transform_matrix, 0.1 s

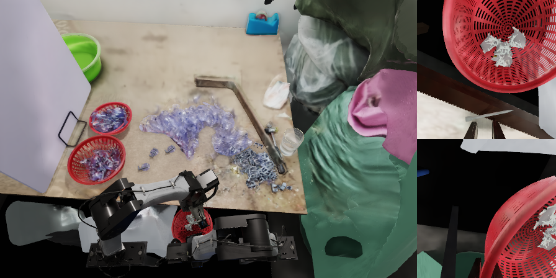R 25 -13 -75, 21 3 -98, 95 24 21, 10. L 175 -1 13, 3 1 -100, -40 92 0, 15. Camera -81 -49 957, 51 -2 -86, -3 -100 1
right matrix: -0.238 0.948 0.211 0.025 0.971 0.237 0.029 -0.013 -0.022 0.212 -0.977 -0.075; gripper: 0.010
left matrix: -0.915 -0.401 0.034 0.175 -0.401 0.916 0.012 -0.001 -0.035 -0.003 -0.999 0.013; gripper: 0.015

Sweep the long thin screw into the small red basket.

right matrix: -0.237 0.948 0.210 0.025 0.971 0.237 0.028 -0.013 -0.023 0.210 -0.977 -0.076; gripper: 0.002
left matrix: -0.914 -0.406 0.024 0.169 -0.405 0.914 0.012 -0.002 -0.027 0.001 -1.000 0.012; gripper: 0.014
